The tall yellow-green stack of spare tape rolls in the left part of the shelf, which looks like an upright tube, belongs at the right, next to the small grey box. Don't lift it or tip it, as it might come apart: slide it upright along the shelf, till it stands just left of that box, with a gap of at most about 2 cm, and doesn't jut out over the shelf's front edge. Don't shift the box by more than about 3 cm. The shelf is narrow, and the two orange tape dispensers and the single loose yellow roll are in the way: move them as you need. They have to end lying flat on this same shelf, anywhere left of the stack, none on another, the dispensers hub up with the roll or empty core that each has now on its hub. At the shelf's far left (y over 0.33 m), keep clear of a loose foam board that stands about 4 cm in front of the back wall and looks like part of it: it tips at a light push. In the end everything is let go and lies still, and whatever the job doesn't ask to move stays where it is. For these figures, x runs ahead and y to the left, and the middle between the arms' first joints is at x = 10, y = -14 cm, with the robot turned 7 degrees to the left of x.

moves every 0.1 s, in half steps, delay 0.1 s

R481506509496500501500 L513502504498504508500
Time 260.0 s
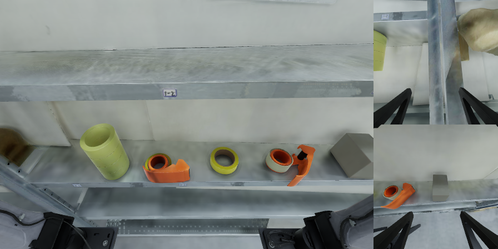C544 R645583301511555583599495490092 L351583305498554584400495501092

R463514519491500502500 L528506510496508515500
R444518528489500503500 L550508514492516527500
R436514535487498502500 L563500518491522539500
R436512534485500502500 L571494523489528547500
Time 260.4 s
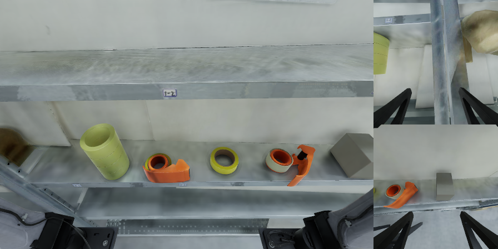C544 R638586304509559580600496491092 L357586307499556583401490505092

R439518530485502502500 L571498523489530547500
R440522528484504504500 L569500520489532547500
R442522527486504504500 L567504520489532547500
R444522528487504502494 L567504520490534547500
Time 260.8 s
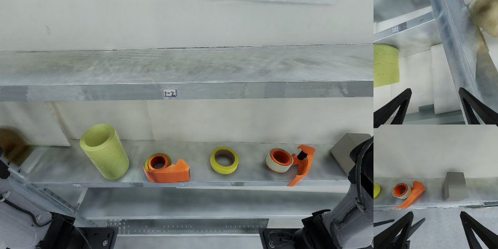C544 R627589310507565576600497494092 L369587310500560580406472521092

R445522526487504502494 L567504520490536547500
R445522526487504502492 L565502521491538545495
R445522524487506500495 L565504521491538545495
R448524522487506500493 L565504521491538545494
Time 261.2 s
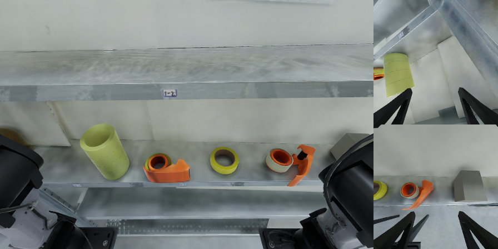C544 R616593315503570572600500496083 L381588314503563577419456539088

R450524521487506500500 L565506519493538546500
R452524522489508501494 L561504518495540546500
R453524520489508501500 L560506517495540546500
R453524520492508500494 L556506514495540546500
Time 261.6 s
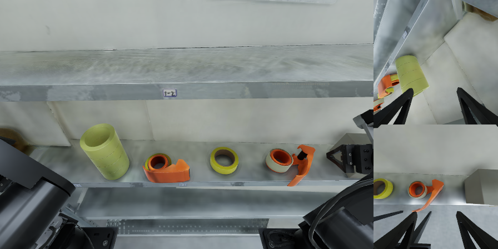C544 R604597318500574567600501499076 L394589317508567574438445556085

R457522519492508498500 L556506514497540547500
R459522519494510498494 L552504513499540548494
R458520521494510498495 L549504512499538546494
R460518522496510499494 L545504511501538546494
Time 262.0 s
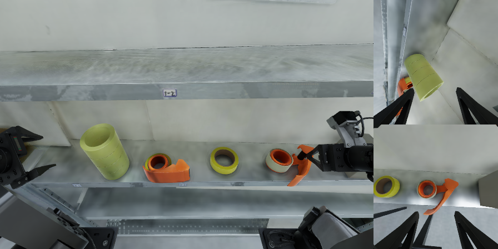C544 R593601321496578562600503502068 L406591319513570570465437569079

R462516522499510498500 L541504510502536544500
R464516523499512498494 L539504509505534541500
R464514525501512496495 L535500508507532542500
R463510527501514496494 L533500509509532540500
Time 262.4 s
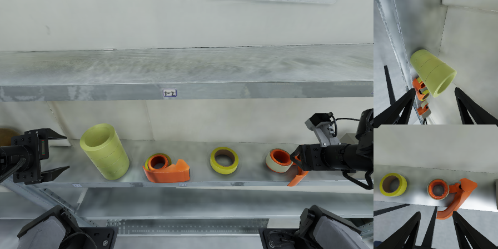C544 R583606323492581558600505506061 L418592319518572567496433574076

R465508527503514497500 L530498513510530538500
R464504531505516497494 L527498514512530539494
R463504533505516497495 L527496516516530538494
R461502534507516496494 L526496518519528537495
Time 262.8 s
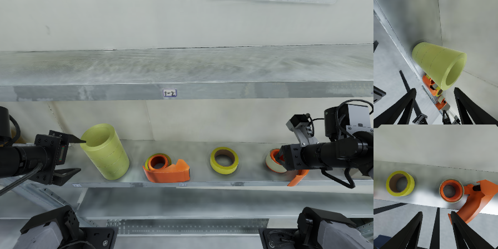C544 R572608325490583555599506509054 L427595317524575561526434571071

R463500535507518496500 L525494520521528535500
R461500534507518496495 L526494524521528535500
R460498538507520498500 L526494526523526534500
R457494540511518497500 L529496529524526532495
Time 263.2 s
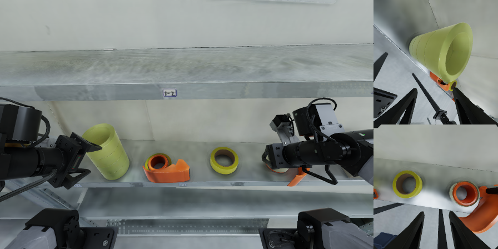C544 R562611326490586551599506510048 L435598316527578556553439559069

R457486542513518498500 L530500532524526532495
R452478544517518499500 L533502537522526531500
R449472548519518499500 L537504538522526531500
R444466550520518502500 L543506539522526531500
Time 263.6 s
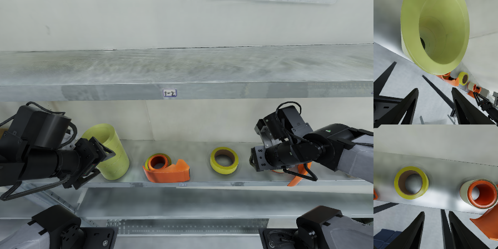C544 R554615327494589546600503509048 L442602316527581552574448543065

R443464552522518502500 L547506541524528532500
R442466550522518502500 L552508544525530534500
R440468547522518502500 L554508545527530535500
R439470547522516502500 L555510547527532535500
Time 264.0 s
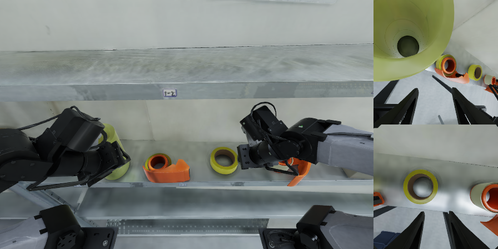C544 R544616329496589546600500507048 L450607317522585548589462526065

R439470545522516502500 L555510547528532533500
R437472544522516504500 L551510552528532533500
R438472542522516504500 L550510556528534531500
R443476540522516504500 L542508562527534529500
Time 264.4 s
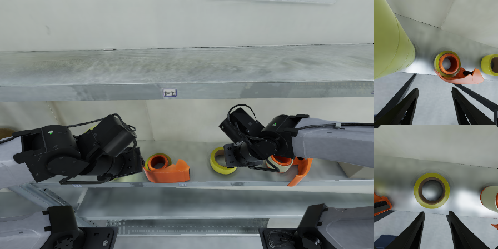C544 R535617331499588548600499505048 L456614321513588546598482507065

R450476537522514504500 L536500563527532522500
R458478536520514504500 L533494559525530520500
R470474533520512504500 L525486549524522511500
R474474532519510506500 L520484547521516508500
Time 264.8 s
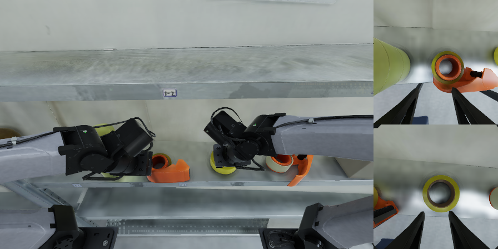C544 R529618332501587549600498502048 L460619325509588547599494491065

R477476531517508505500 L514484544520512504500
R475478530518508503500 L510490545517508505500
R473478528518506503500 L511490543517508505500
R473478528518506503500 L509494540515508504500
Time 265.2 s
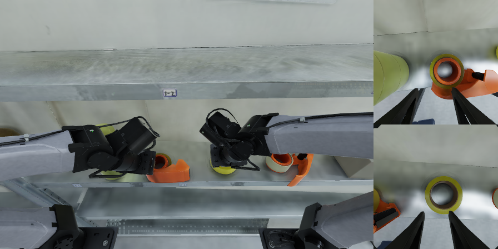C544 R528619332502587550600498501048 L461620328510587548599498485065

R475476528518506503500 L508494538515508504500
R477476529518506503500 L508494536515506504500
R480476527517506505500 L508492529514504502500
R484474527515506504500 L505490526514502502500
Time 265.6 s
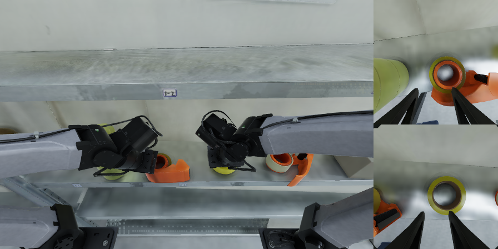C544 R526620332502586550600497501048 L461621330509587549598500481065

R486474527515506504500 L503486524513500500500
R486474527516506503500 L502488523513500500500
R486474525516506503500 L502488523513498500500
R488478521514504502500 L502488523513498500500
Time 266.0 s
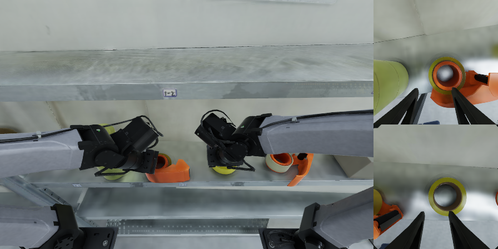C544 R525618334502585553600498499048 L462620331510586550598501480065

R494486515510502503500 L501490519511498499500
R500494508 L500492515508498500500
R501498502 L498496508
hold
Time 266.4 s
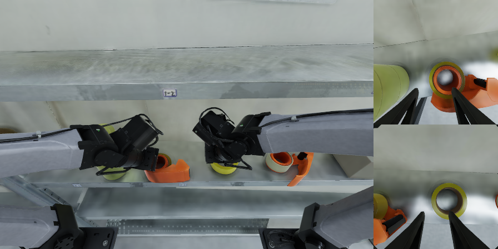C544 R524616336502583556600499498048 L462619333510584554598501481065

hold
hold
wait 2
R498514501494500498500 L498510499491500502500
R494528505490500499500 L496520501485500502500
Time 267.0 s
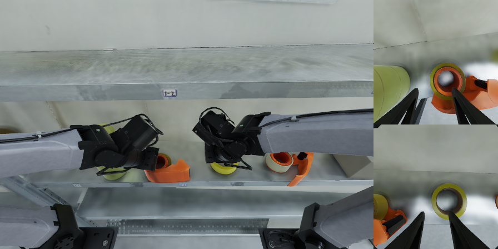C544 R524616336502582556600499498048 L461619333509584554598502481065

R491542510484500499500 L494536505472502504500
R486550513481498501500 L502546507464504502500
R487548517478498504500 L514540508463506500500
R487546517477498506500 L523530507464508496500
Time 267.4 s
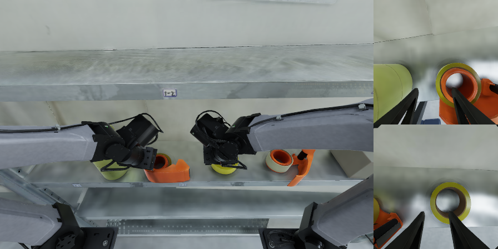C544 R524623338505586551600496496048 L457627336502590543599506484065

R487544517482496505500 L526526503474508495500
R487546515488494505500 L521530498481508494500
R488542511492492506500 L518532495487506494500
R490540512494494505500 L520530502492506491500
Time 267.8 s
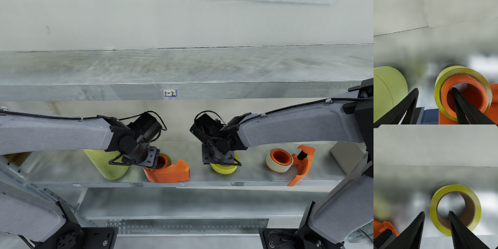C544 R523629341504588547600498496048 L459632337501594535598505482065

R496540507493494502500 L518526503494504492500
R502542501492494500500 L515526498493504494500
R504540495490494499500 L514522496493504494500
R507536492490494499500 L512518493493504494500
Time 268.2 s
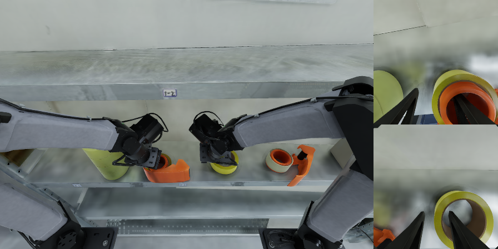C544 R521631344502588548600500496048 L460635339502593536598504482065

R508534488490494499500 L512516493492504493500
R510532486488496499500 L510514493492502493500
R511530484488496497460 L509512490492502493460
R511530484488496497460 L510510488491502495460
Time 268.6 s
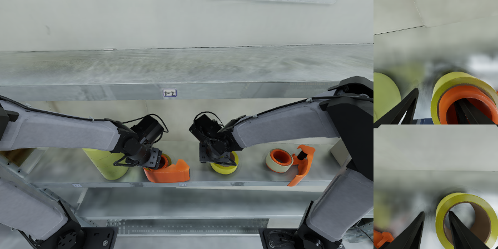C544 R521632344502588548600500496028 L460636339504593536598503481045

R511528484488496497472 L505510489492502498460
R513528483488496497482 L504512487490502497465
R513526483488496497482 L504512487490502497465
R513526483488496497482 L504512487490502497465
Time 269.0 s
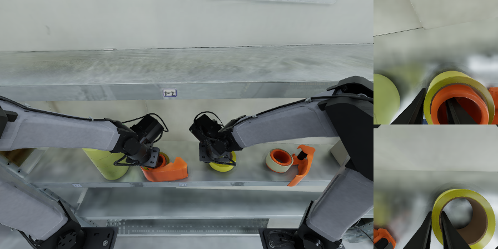C544 R521632345500588548600501497018 L460636340505593536598502481036

R514516481489498495490 L504500487492502498490
R514504481489498495490 L503490488492502500490
R513486468489498495490 L502470480492502500490
R512466460490498497490 L500452471492502498490
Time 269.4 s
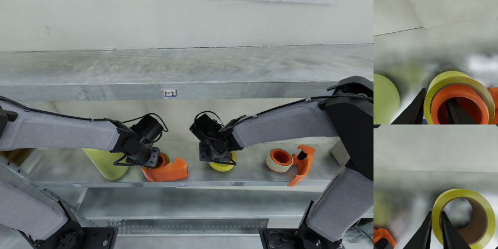C544 R521632345500588548600501498018 L460636339505594535598502481036

R511466462490498497490 L503452476
R509468469494500498490 L504454485
R501472484 L513456500504500493490
R496472491 L517456505507500492490
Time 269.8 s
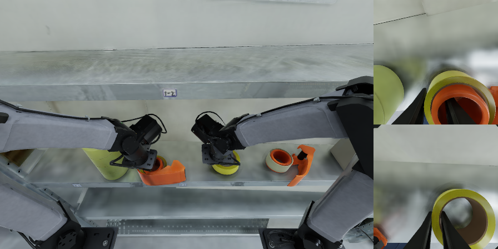C544 R523632341503590543600497499018 L458636335501596529598505481034

R493470494505502504490 L521456508507500490490
R492470493505502506490 L522454511509500490490
R492472498505502504490 L520460510509500490490
R496480501 L514472508506498493490
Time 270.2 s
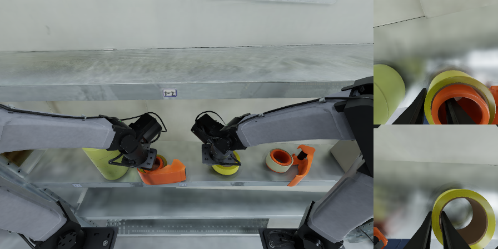C544 R523629340501590543600499499018 L460631336504595532598502480034

R497490503 L506490502
R498492508
R497492510
R495492509
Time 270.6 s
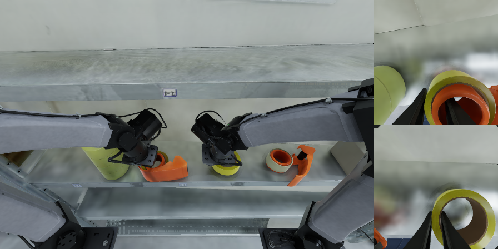C544 R523629339502590543600499498018 L460630336505595532598501481033

R495492509
R497494510
R498496506
hold
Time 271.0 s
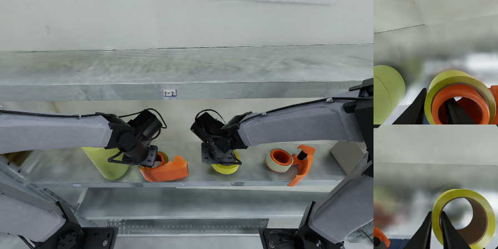C544 R522628340502590544600499498018 L460630336505595532598501481033

hold
hold
hold
R493496481498494499490 L493488488
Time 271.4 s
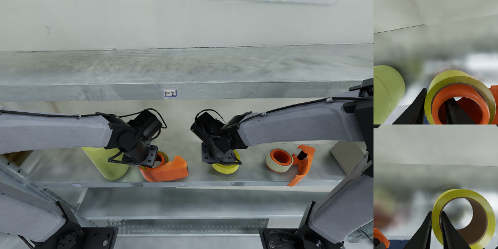C544 R522628340502590544600499498018 L460630336505595532598501481033

R483492464498490499490 L486476471504498501490
R478486448500486500490 L475462455506498502490
R479484438500486500490 L461454447508496502490
R485488435498486499490 L444462442506494508490
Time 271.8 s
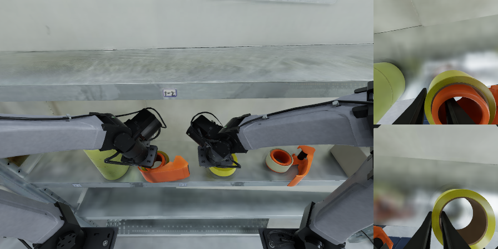C544 R517625334497589546600501506018 L462623332510593536598498479033

R493496431497488497490 L430476438502490513490
R498502429495488494490 L420478437502490515490
R500504427494488492490 L414472438502490513490
R511512447494494492490 L428484454502490513490
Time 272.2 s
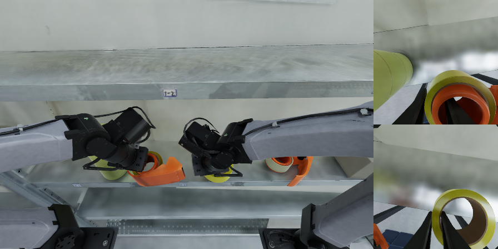C544 R511621324491588546599502516018 L455615324510592539598497481033

R517514457494496492490 L427482458500492513490
R516512461496496493490 L424480459499492512490
R511508455498494493490 L415466455502490509490
R511510462498494493490 L431470465502492509490
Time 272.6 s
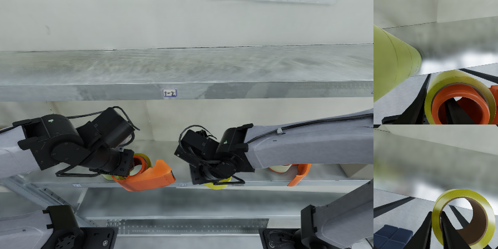C544 R509620318489589545598502520018 L448609318509591540599497483033

R513510464498496493490 L431464472502490507490
R513510464498494493490 L429458477500490506490
R508506457498492493490 L422444475503490503490
R512506466497494495490 L440456476501496502490
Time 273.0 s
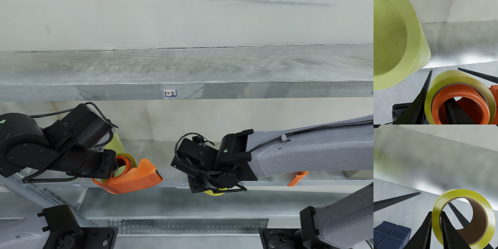C544 R508619312487589544597501525018 L438602314507590542600496491033

R507504460497494495490 L444464471499498504490
R504502451497492495490 L442472471494498507490
R497498439498486493490 L433470472494494507490
R492492435499486496490 L432468476494496507490
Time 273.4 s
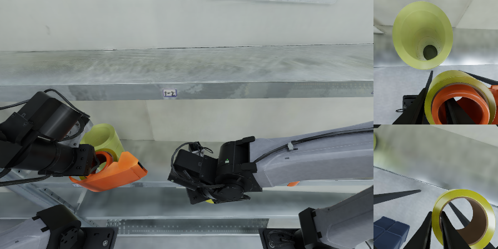C544 R506619304485589542595500532018 L428595312503590543600497500033

R496490455499492498490 L435476479494498507490
R500490473501496498490 L441482481491500508490
R504494487 L444490486491504508490
R505496489501500498490 L446496491492506506490
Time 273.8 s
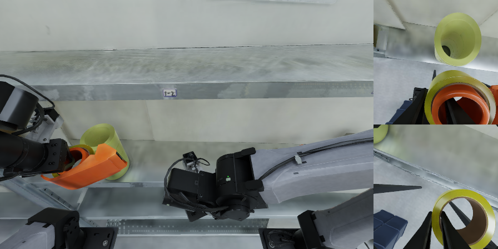C544 R504617298483589542593500537018 L416590309494590543599500514033

R502496486 L444504498492506506490
R502496486499498498490 L445510503490508505490
R502496486 L446514505493510504490
R502496486501496498490 L443516509494510505490
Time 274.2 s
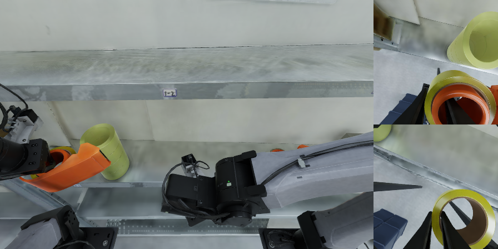C544 R503616295482589541592501539018 L404591306488593535597504524033

R503498484 L440518512498508506490
R503498484 L437520517500508506490
R505498491 L434528518501504504490
R505500497 L432534518501502504490
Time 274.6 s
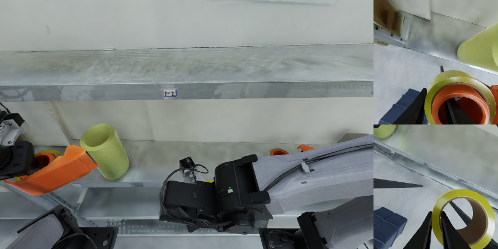C544 R502616293481589541591501541018 L394593305484594531596507528033

R508504502 L434542518501500502490
R508504502 L434546518501498502490
R508504502 L433548522503496503490
R508504502 L434550527505494504490
